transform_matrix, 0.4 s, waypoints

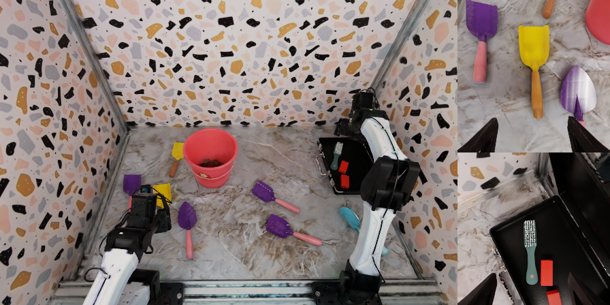R 544 -440 172, 48 -29 -83, -47 -88 4, 76. L 212 308 123, 61 10 -79, 17 -99 0, 70. Camera -138 67 871, 65 -1 -76, -1 -100 0
right matrix: 0.742 -0.473 0.476 0.544 -0.374 -0.880 -0.292 -0.440 0.557 0.039 -0.830 0.172; gripper: 0.076
left matrix: 0.775 0.166 0.609 0.212 0.131 -0.986 0.102 0.308 0.618 0.001 -0.786 0.123; gripper: 0.070

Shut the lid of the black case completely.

right matrix: 0.735 -0.272 0.621 0.476 -0.132 -0.956 -0.262 -0.449 0.665 0.111 -0.739 0.274
left matrix: 0.776 0.167 0.609 0.212 0.132 -0.986 0.102 0.309 0.617 0.001 -0.787 0.123
